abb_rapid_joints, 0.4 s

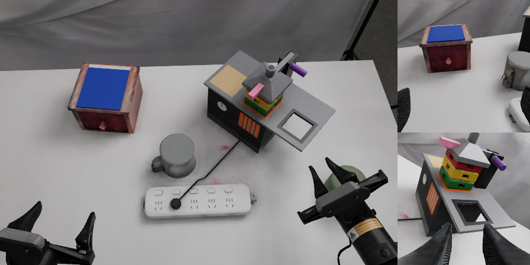R joints -11 60 -12 -18 -30 -9, 297 -233 218, 94 26 -23, 33 -86 39, 29. L joints -11 34 -1 0 -10 1, 222 252 190, 94 -20 -28, -21 -98 -1, 100. Camera 8 6 847, 51 -1 -86, -2 -100 0
T_ROB_R: MoveAbsJ [-10.6,60.0,-12.5,-18.3,-29.6,-9.4], vmax, fine, tool0;
T_ROB_R: g_MoveTo 28.8;
T_ROB_L: MoveAbsJ [-10.9,33.6,-0.8,0.0,-10.4,1.2], vmax, fine, tool0;
T_ROB_L: g_MoveTo 99.8;

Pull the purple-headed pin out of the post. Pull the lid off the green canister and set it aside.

T_ROB_R: MoveAbsJ [-18.4,77.3,-25.9,-35.6,-38.0,-7.3], vmax, fine, tool0;
T_ROB_R: g_MoveTo 28.3;
T_ROB_L: MoveAbsJ [-23.1,52.5,-5.0,0.1,-24.5,-1.5], vmax, fine, tool0;
